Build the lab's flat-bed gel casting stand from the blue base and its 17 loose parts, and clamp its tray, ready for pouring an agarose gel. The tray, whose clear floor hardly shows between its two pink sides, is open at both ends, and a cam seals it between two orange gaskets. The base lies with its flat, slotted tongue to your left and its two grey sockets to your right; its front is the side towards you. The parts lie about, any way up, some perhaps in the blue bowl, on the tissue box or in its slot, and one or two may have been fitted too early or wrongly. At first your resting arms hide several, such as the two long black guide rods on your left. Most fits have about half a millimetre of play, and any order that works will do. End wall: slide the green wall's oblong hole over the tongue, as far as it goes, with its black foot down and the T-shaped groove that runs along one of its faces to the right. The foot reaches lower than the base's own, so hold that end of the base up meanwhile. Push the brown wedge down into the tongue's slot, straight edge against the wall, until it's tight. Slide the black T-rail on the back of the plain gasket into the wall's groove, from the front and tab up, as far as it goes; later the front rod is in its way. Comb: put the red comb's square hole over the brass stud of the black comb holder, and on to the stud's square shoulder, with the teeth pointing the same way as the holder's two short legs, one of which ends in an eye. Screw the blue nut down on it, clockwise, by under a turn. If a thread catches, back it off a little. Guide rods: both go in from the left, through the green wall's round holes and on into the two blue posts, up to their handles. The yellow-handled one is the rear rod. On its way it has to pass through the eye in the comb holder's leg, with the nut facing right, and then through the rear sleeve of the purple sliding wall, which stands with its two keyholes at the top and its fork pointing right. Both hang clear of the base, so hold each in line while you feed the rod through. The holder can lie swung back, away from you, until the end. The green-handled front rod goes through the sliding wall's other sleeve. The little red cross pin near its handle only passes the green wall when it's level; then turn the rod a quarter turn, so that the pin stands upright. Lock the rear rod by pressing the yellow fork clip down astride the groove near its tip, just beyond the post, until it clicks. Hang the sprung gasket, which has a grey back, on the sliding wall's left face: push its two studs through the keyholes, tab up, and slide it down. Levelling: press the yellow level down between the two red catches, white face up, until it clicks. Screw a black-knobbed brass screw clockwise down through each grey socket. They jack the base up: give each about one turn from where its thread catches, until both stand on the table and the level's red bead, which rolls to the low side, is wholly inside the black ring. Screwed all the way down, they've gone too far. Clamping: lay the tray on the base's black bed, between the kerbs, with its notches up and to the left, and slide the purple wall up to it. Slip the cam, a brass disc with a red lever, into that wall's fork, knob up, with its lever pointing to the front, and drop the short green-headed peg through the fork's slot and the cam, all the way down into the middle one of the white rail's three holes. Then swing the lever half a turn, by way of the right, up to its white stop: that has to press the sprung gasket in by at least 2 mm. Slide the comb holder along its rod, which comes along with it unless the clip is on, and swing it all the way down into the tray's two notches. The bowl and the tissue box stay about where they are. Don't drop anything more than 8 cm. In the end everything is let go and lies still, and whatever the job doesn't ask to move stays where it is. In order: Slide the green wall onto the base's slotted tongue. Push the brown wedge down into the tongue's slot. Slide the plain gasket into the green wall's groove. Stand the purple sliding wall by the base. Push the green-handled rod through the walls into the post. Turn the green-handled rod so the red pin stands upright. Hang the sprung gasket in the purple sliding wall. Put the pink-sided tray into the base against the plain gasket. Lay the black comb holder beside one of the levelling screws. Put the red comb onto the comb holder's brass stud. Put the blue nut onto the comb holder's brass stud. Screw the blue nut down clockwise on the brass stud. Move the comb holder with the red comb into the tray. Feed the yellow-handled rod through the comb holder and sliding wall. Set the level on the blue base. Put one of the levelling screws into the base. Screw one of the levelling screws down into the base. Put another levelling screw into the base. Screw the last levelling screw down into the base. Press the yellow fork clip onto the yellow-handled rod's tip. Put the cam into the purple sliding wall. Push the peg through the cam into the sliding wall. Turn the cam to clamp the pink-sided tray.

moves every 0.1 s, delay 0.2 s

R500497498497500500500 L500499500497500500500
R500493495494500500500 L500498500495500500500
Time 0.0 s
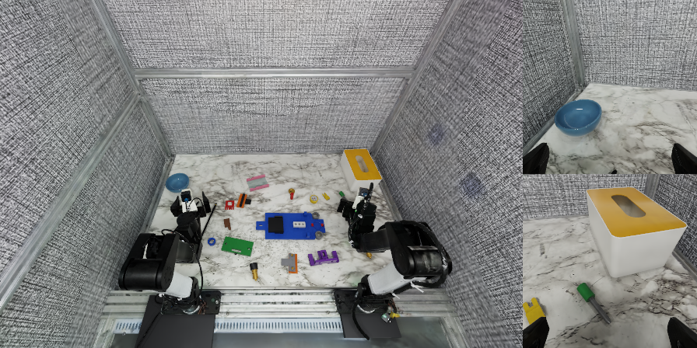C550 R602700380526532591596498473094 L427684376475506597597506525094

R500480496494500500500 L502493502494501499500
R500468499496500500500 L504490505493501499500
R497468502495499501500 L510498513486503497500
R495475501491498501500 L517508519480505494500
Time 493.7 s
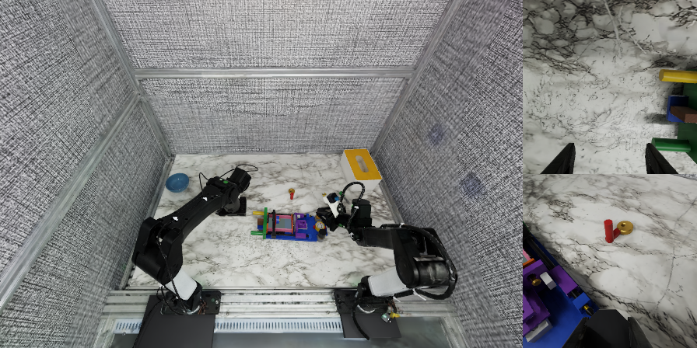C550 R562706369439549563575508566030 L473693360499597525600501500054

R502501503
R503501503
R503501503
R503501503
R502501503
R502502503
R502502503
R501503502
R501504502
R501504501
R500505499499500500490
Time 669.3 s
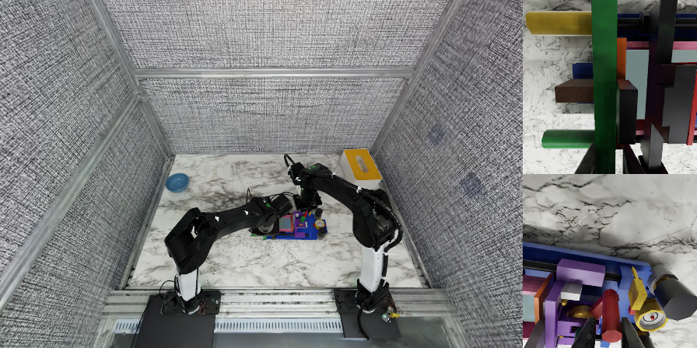C550 R546704367507600500598494519021 L504708347501597523600500497019

R484503499498498507500 L498505500
R492503496497499504500 L498505500
R499502495497500501500 L498505501
R500502494496500501500 L498505501
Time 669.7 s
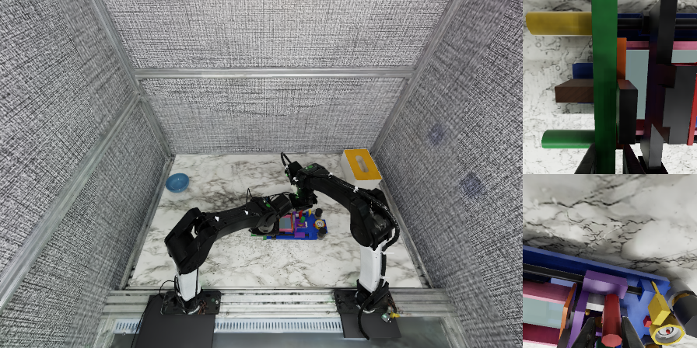C550 R541704369501600502598499522021 L504709347501597523600500497019

R500502495497500501500 L498505500
R499502495497501501500 L498505500
R499502496497501501500 L498505501
R499502496 L498505500
R499502496 L498505501
R499502496 L498505501
R499502496 L498505501
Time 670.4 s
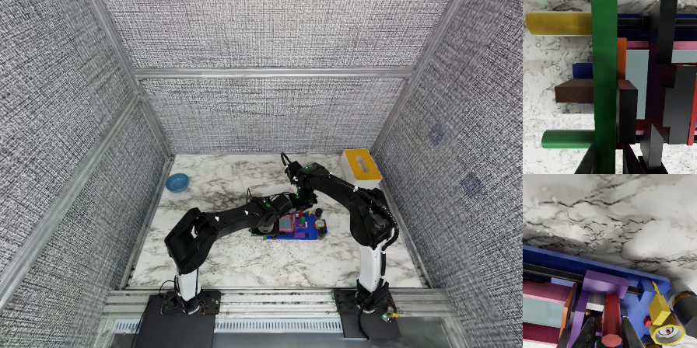C550 R541704369500600501598500522021 L504709347501597523600500497019

R499502496 L498505501
R499502496 L498505501
R499502496 L498505500
R499502496 L498505500
R499502496 L498505501
R499502496 L498505501
R499502496 L498505501
R499502496 L498505501
R499502496 L498505501
R499502496 L498505500
R499502496 L498505501
R499502496 L498505501
R499502496 L498505501
R499502496 L498505500
R499502496 L498505501
R499502496 L498505500
R499502496 L498505501
R499502496 L498505500
R499502496 L498505501
R499502496 L498505501
R499502496 L498505500
R499502496 L498505501
R499502496 L498505501
R499502496 L498505500
R499502496 L498505500
R501502497498505500500 L499502501
R503502498498509500500 L501499501500500500490
R503503498498511500500
R504502498498512500500
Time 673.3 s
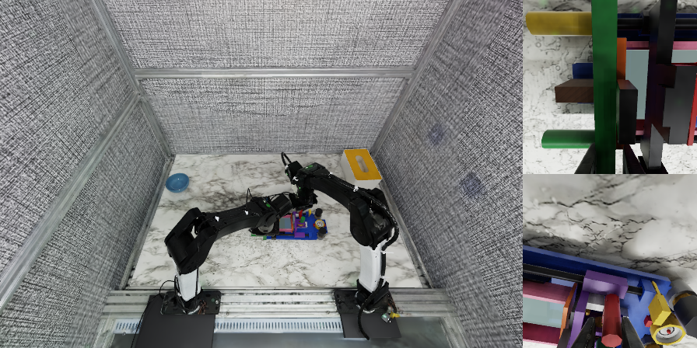C550 R541705369500600500598500519021 L504708347501597523600500497019

R505500496498510499500 L501500500500500500514
R506499495498509499500 L501500500500500500512
R508489494498505498500 L501500501500500500510
R509479492498502497500 L502495501
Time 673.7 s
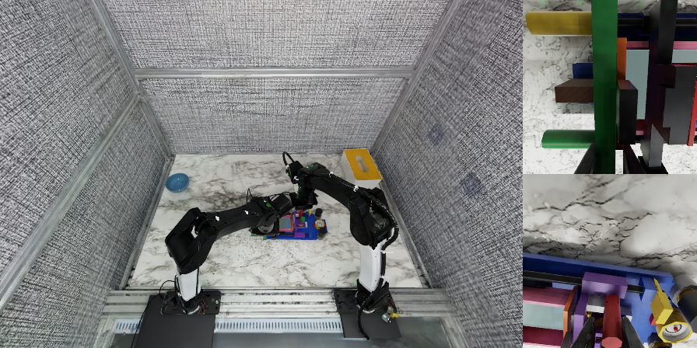C550 R541705369498600499600502510021 L503710347499598522600501497030

R510469497502502497500 L502492501
R512463504508503497500 L502492501
R521465507519505498500 L499481496500500499500
R530465509529507498500 L496470490499500501500
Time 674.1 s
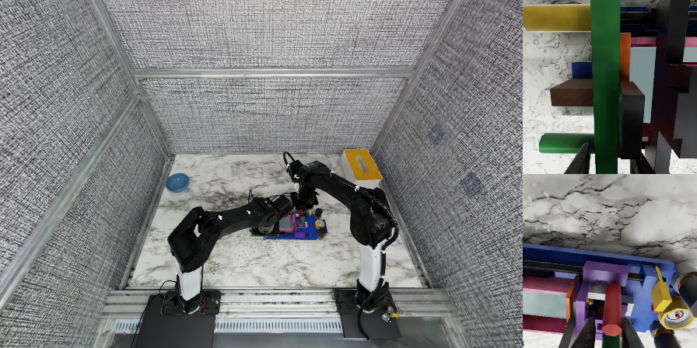C550 R541702366498600494600503508021 L503711347499598521600502497030

R540468503533508497500 L492457493499501500500
R546472505534510494500 L488451497500502499500
R542479509527509492500 L472460512501503499500
R536482512521508490500 L457472526501504498500
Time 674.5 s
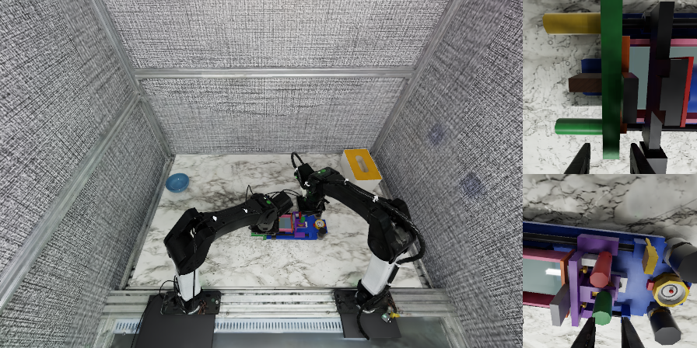C550 R546697358491599508600508505021 L502701346499598522600502496030

R529483519517507490500 L441490534502503499500
R527486519515507489500 L436502533502504499500
R527486520514507489500 L446509518501504499500
R527486519514506490500 L459507512500503498500
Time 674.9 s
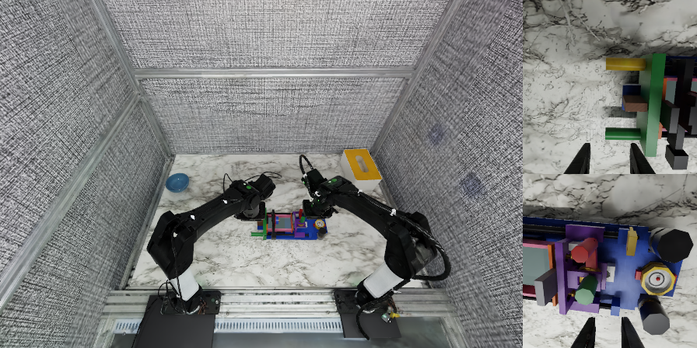C550 R549696356491599513600509504021 L483694357498597524600502500030

R526486519514506490500 L481497506501502497500
R526486519514506490500 L496489503502501496500
R524487518513505490500 L503489500502501496500
R522491515510505490500 L505491500501501496500
